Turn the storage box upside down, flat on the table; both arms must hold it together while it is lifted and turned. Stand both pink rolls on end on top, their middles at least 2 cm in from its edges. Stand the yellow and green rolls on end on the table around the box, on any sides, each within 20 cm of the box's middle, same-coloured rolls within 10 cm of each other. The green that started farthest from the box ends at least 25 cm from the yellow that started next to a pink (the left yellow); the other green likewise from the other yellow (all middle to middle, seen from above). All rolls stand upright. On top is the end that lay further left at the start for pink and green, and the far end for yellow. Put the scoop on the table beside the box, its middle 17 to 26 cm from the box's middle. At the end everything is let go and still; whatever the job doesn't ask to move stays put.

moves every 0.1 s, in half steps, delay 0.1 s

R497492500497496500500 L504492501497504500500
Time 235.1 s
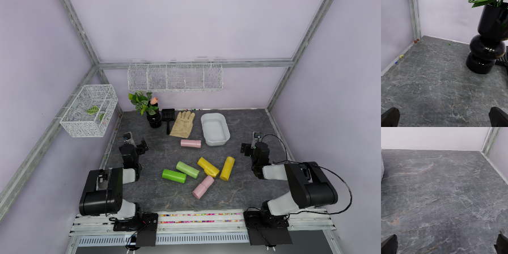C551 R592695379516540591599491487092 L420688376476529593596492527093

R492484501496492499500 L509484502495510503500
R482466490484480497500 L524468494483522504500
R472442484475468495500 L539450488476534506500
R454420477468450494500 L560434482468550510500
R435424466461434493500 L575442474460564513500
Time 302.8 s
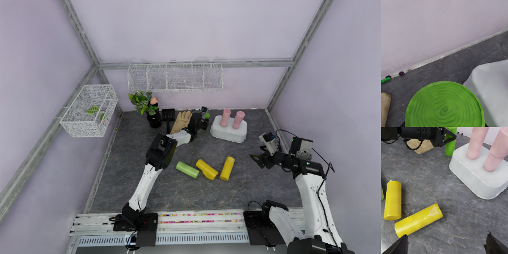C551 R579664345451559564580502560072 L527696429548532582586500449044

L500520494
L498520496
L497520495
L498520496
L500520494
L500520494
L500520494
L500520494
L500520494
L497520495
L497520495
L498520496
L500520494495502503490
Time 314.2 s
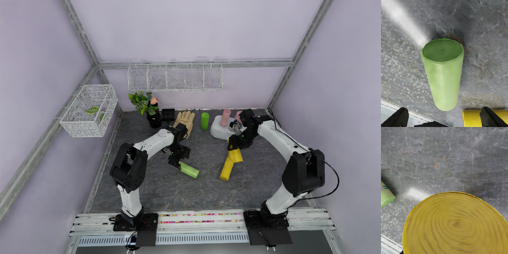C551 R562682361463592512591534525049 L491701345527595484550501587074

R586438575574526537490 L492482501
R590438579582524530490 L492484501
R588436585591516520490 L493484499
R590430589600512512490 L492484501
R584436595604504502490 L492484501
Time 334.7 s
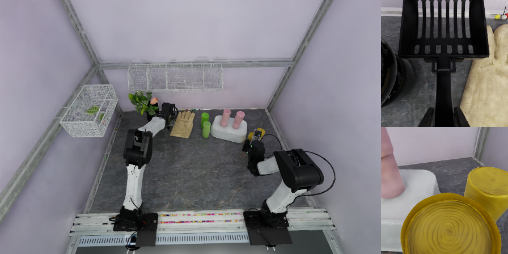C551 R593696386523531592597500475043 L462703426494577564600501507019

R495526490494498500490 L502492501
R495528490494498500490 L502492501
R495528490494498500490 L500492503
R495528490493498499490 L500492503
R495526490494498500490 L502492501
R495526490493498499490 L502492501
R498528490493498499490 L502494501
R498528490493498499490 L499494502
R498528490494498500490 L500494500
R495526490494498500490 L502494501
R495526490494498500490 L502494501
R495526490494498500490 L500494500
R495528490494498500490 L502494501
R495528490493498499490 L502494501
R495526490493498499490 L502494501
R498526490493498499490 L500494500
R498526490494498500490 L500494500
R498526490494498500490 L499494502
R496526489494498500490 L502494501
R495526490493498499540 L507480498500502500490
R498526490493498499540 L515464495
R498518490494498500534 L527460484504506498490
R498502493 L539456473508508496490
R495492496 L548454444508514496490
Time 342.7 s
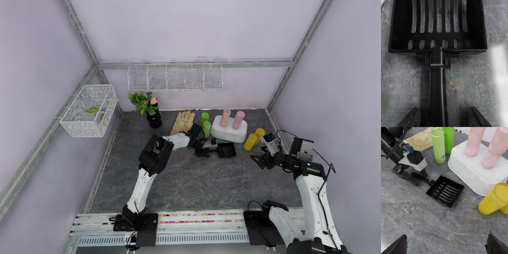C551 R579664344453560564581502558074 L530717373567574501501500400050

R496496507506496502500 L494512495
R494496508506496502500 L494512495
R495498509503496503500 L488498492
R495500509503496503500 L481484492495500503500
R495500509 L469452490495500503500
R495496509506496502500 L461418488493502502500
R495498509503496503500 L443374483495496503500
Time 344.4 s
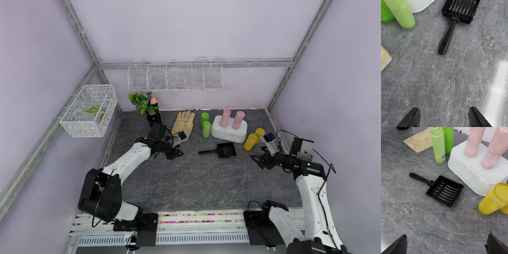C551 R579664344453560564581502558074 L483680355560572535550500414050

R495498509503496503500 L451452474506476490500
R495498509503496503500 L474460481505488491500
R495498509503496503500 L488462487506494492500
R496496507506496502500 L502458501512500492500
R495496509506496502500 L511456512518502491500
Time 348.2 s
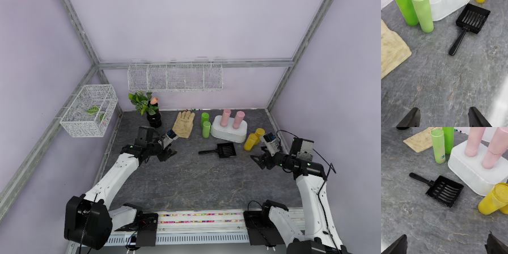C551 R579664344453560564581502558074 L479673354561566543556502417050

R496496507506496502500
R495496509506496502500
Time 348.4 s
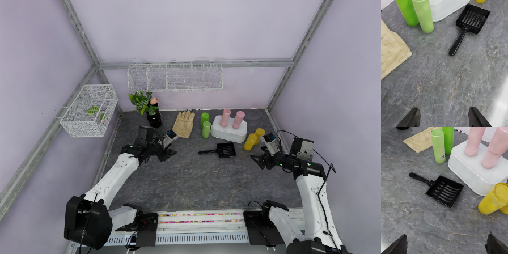C551 R579664344453560564581502558074 L479673354561566543556502417050

done
